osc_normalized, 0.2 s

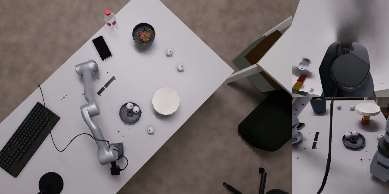R 450 -236 27, 9 0 -100, -68 -73 -6, 42. Camera 424 42 1324, -5 5 -100, 74 68 0

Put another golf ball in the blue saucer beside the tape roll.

[-0.009, 0.000, 0.057, 0.003, 0.003, 0.000, 1.00]
